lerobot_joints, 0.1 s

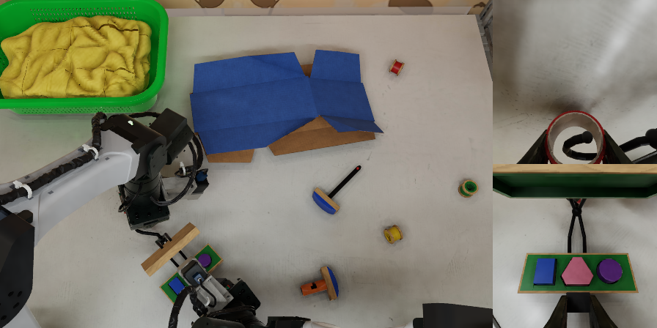R joints 84 93 37 8 31 29, 123 51 47, 57 52 -64, 68 -73 1, 22. L joints -31 107 73 -65 -5 37, 259 167 40, -10 17 -98, -93 -36 3, 48. Camera 14 -27 834, 40 1 -92, 0 -100 -1
{"right_j1.pos": 84.4, "right_j2.pos": 93.2, "right_j3.pos": 37.2, "right_j4.pos": 8.0, "right_j5.pos": 31.4, "right_j6.pos": 28.7, "right_grip.pos": 23, "left_j1.pos": -31.3, "left_j2.pos": 107.2, "left_j3.pos": 72.7, "left_j4.pos": -65.3, "left_j5.pos": -5.4, "left_j6.pos": 37.4, "left_grip.pos": 51}

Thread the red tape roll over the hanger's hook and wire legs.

{"right_j1.pos": 84.5, "right_j2.pos": 93.0, "right_j3.pos": 37.5, "right_j4.pos": 8.6, "right_j5.pos": 32.1, "right_j6.pos": 29.0, "right_grip.pos": 0, "left_j1.pos": -28.7, "left_j2.pos": 105.3, "left_j3.pos": 71.8, "left_j4.pos": -64.6, "left_j5.pos": -3.1, "left_j6.pos": 28.8, "left_grip.pos": 6}
